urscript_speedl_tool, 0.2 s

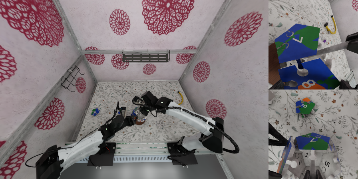R 47 604 296, -46 85 27, 51 1 86, 10. L -4 657 250, 70 44 57, 64 -73 -22, 76. Camera 799, 0 77 64, 100 0 0

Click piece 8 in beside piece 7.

speedl(in_tool([-0.003, 0.001, 0.000, -0.01, 0.00, 0.01]), a=5) # right
rq_move(255) # right
speedl(in_tool([-0.001, 0.000, 0.007, 0.00, 0.00, 0.00]), a=5) # left
rq_move(158) # left
